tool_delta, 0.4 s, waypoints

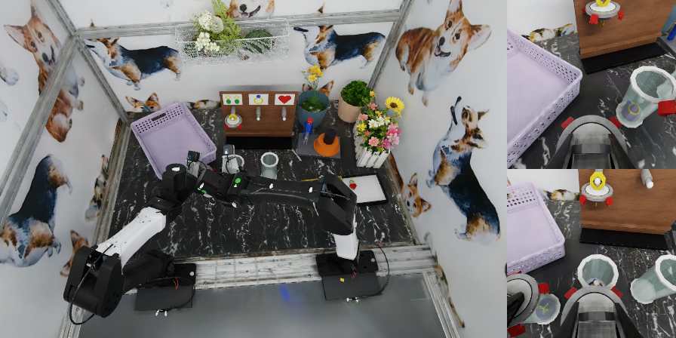R -90 790 488, -6 55 84, 100 -1 9, 30. L -199 823 503, 30 48 82, 94 0 -34, 30. Camera 977, -2 85 52, 100 2 0

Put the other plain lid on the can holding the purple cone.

R512507496496506504488 L500500500500500500487
